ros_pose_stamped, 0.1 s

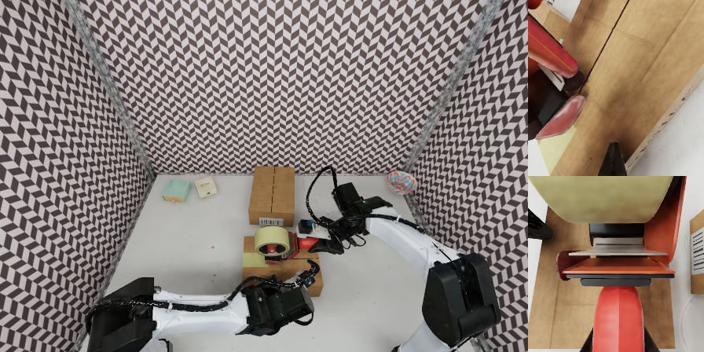R 302 -97 147, 1 62 -79, 100 6 5, 27. L 205 5 103, 72 -13 -69, -64 -53 -56, 0. Camera -91 28 856, 70 3 -72, 2 -100 -1
right_pose: {position: {x: 0.3025, y: -0.0965, z: 0.1472}, orientation: {x: -0.642, y: -0.694, z: -0.241, w: 0.219}}
right_gripper: {position: 0.0267}
left_pose: {position: {x: 0.2052, y: 0.0055, z: 0.1035}, orientation: {x: -0.792, y: 0.465, z: -0.373, w: 0.134}}
left_gripper: {position: 0.0000}

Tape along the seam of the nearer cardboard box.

right_pose: {position: {x: 0.2844, y: -0.1476, z: 0.1387}, orientation: {x: -0.645, y: -0.703, z: -0.199, w: 0.222}}
right_gripper: {position: 0.0000}
left_pose: {position: {x: 0.2032, y: 0.0093, z: 0.0964}, orientation: {x: -0.792, y: 0.471, z: -0.363, w: 0.142}}
left_gripper: {position: 0.0006}
